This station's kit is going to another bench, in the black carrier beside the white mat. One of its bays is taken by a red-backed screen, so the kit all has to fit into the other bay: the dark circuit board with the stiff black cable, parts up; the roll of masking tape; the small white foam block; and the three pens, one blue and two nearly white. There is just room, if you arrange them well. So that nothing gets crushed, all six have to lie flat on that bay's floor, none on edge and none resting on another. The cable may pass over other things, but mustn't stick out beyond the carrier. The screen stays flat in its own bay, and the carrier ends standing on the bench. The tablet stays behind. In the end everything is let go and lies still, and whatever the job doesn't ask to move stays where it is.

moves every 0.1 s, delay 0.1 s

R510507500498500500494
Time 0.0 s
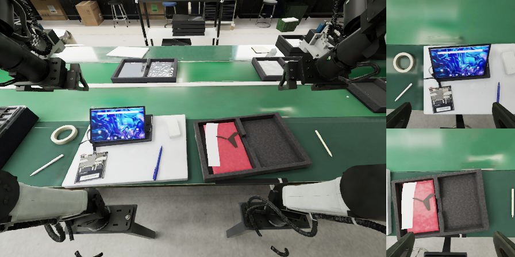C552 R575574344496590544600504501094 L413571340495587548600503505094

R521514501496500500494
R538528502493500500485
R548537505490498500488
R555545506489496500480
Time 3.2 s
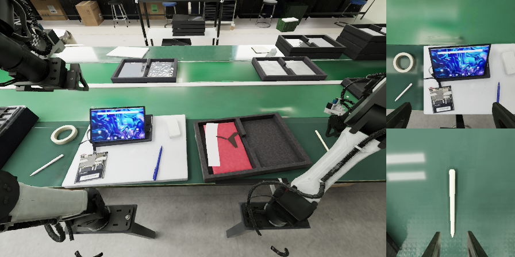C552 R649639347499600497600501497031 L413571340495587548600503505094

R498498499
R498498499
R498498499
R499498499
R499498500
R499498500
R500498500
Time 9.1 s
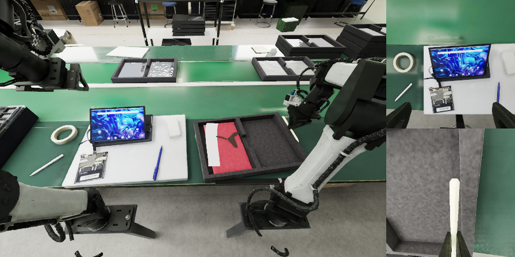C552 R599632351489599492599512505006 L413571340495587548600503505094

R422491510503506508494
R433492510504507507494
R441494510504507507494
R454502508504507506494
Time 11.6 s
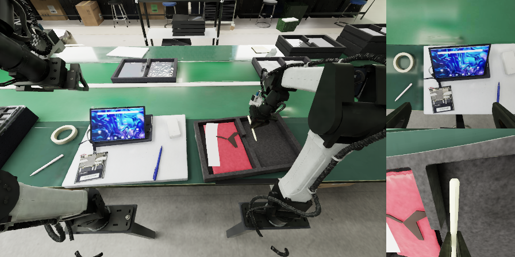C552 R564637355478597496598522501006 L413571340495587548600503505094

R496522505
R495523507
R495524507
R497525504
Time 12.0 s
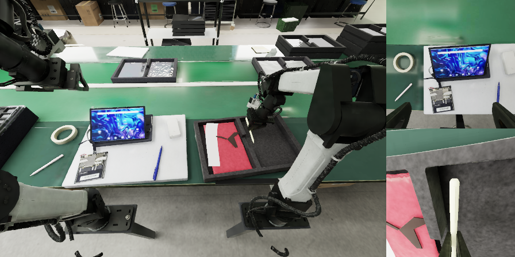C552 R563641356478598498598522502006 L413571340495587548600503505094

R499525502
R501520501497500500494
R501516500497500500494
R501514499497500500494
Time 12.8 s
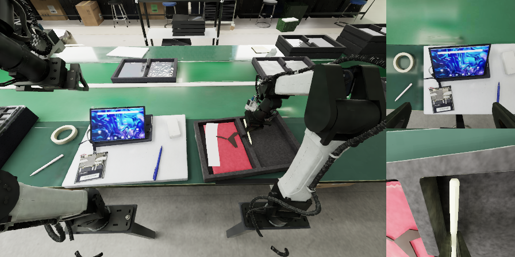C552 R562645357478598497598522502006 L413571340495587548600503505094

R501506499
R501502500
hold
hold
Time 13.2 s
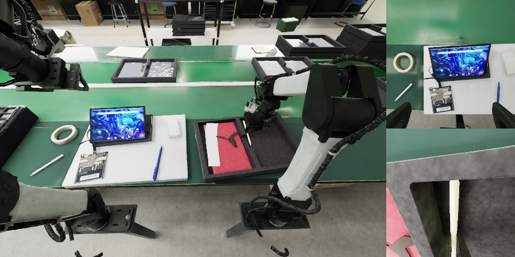C552 R562647357478597497598522502006 L413571340495587548600503505094

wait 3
R501500499499500500514
R501500499499500500508
R500500500500500500505
hold
hold
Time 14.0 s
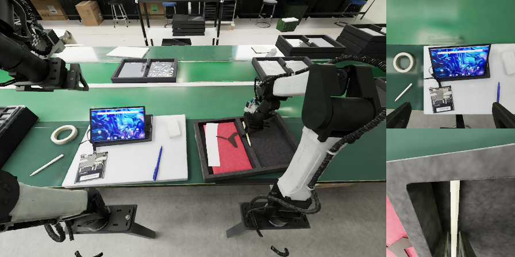C552 R562647357478597496598522501014 L413571340495587548600503505094

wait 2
R503486500
R506472500
R499449500500499499504
R492429501502498499500
R464435500503496497517
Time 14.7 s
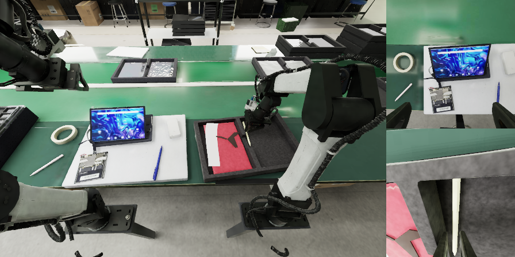C552 R562639359478597496598522501017 L413571340495587548600503505094

R437449495503495495515
R416469491501494494521
R415479493501496493514
R421481500503500492521
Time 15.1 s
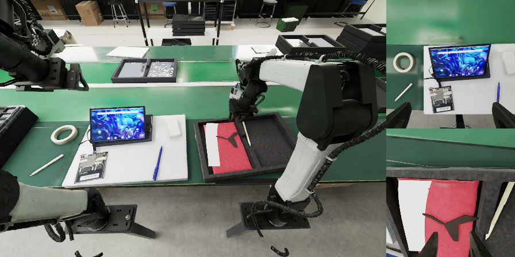C552 R536628358480598497597520516045 L413571340495587548600503505094

R424486505503502491515
R424494505502502490518
R425497503502502489511
R432497503502502489510
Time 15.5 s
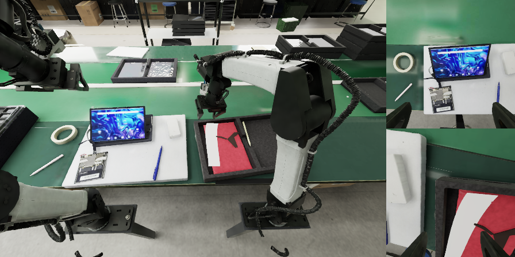C552 R510625360484599500596516522066 L413571340495587548600503505094

R437496503503502490505
R449498502502502490500
R458501500501502490500
R473510497500502490500
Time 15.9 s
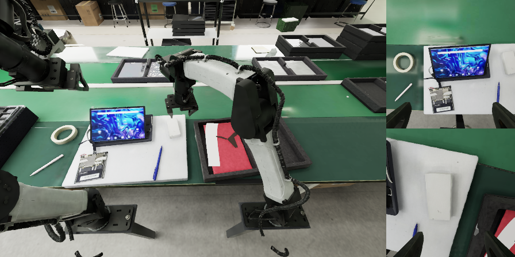C552 R484624362487599504596511526073 L413571340495587548600503505094

R484519495500502490500
R499522494499502490500
R503519498500502493500
R505509501502502495500
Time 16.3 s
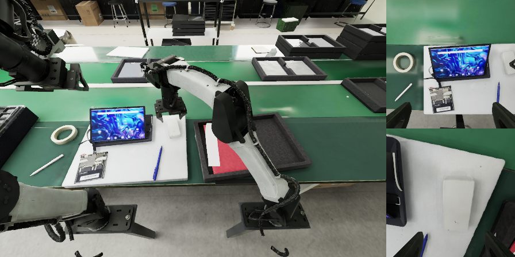C552 R477631361493600502596506526073 L413571340495587548600503505094

R504505501502502496500
R502501503503502497500
R502499503504501497500
R501499504504501498500
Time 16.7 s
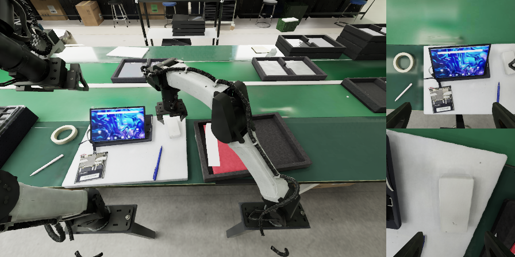C552 R478632360495600501597505525073 L413571340495587548600503505094

R501499504504501498500
R501499502503501498500
hold
hold
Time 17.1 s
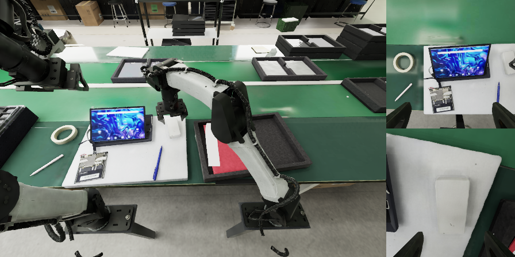C552 R479633361497600503597502524073 L413571340495587548600503505094

hold
hold
hold
hold
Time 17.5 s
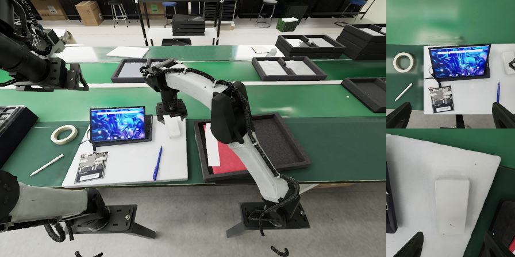C552 R478633361498600504597501524073 L413571340495587548600503505094

R498504503500501501500
R497509505500502501500
R497516505
R498523504
R500528503
R499527503
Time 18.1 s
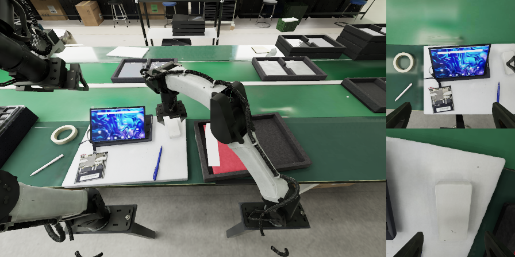C552 R478637361498600504597501523073 L413571340495587548600503505094

R498522505
R497519505
R497514505
R498512504
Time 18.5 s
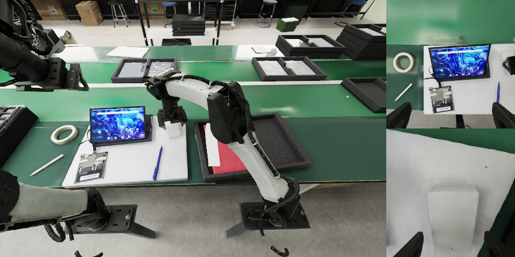C552 R478643361498600503597501523073 L413571340495587548600503505094

R499508504
R499504504
R500503503
R500503502
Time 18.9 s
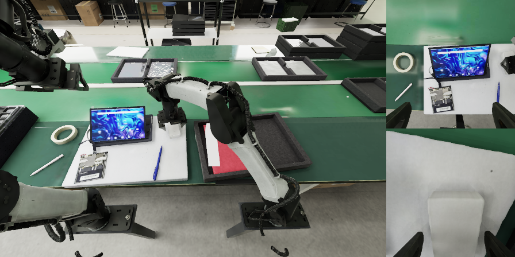C552 R478645362497600504597502523073 L413571340495587548600503505094

R501503502
R501503501
R501503501
R501503501
R501503501
R501503500
R500502500
R500503499
R500502499
R500502499
R500502499
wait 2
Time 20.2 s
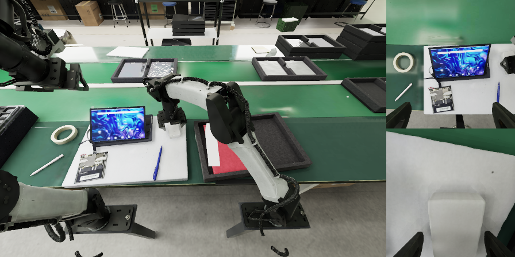C552 R477645362497600504597502523073 L413571340495587548600503505094

hold
hold
R499500500500501500467
R499500500500501500467
R500500500500501500483
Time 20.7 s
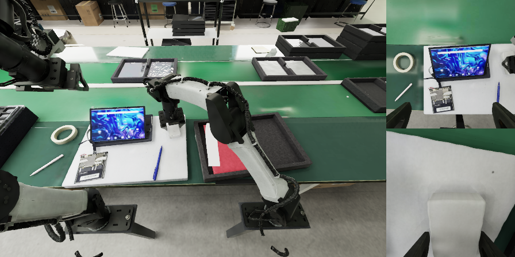C552 R478646362497600504597502523042 L413571340495587548600503505094

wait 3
R500486500
R501473499
R517457494
R537448485
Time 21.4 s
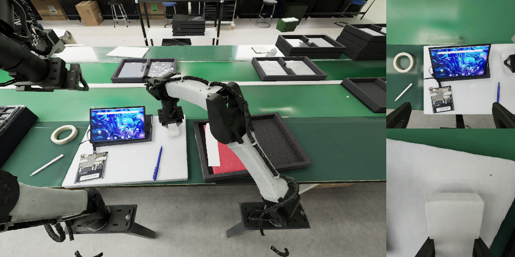C552 R476642363495600506598503522041 L413571340495587548600503505094

R563449474498501498500
R577442473
R581447475503501503500
R577458479505500505500
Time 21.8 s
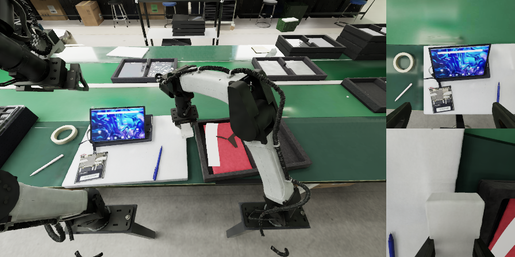C552 R497634354502600499598498518041 L413571340495587548600503505094

R574475479506499505500
R574485478505497504500
R574490477505497504500
R573490479506496504500
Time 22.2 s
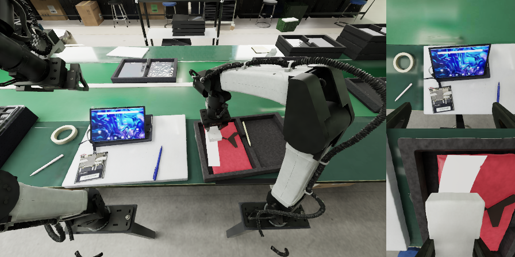C552 R525629345502600499599498512041 L413571340495587548600503505094

R572491479507496504500
R572492478506495504500
R567493478506494503500
R562494479505493502500
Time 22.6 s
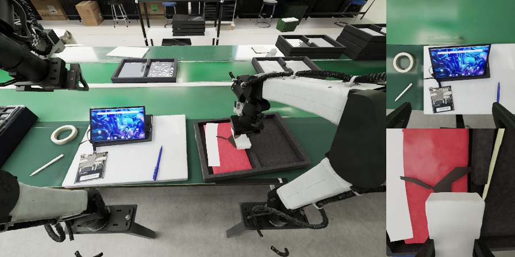C552 R554629336500600500600500506041 L413571340495587548600503505094

R553496481505491502500
R547497483505491501500
R533505487504490501500
R522512491505490501500
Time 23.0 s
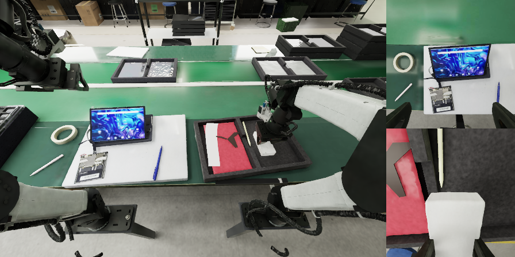C552 R572630330500600500600500504041 L413571340495587548600503505094

R510515497505491501500
R504513501506492501500
R501504506507494501500
R500499506506495501500
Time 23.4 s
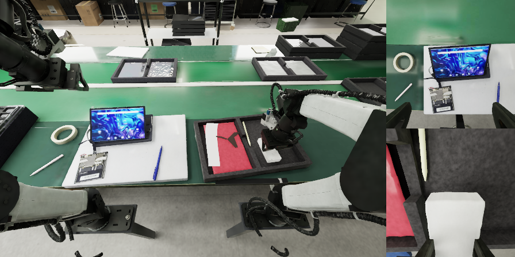C552 R575636328499600500600501509041 L413571340495587548600503505094

R500496504505496501500
R499496502504497501500
R499496501504497501500
R499497501504497501500
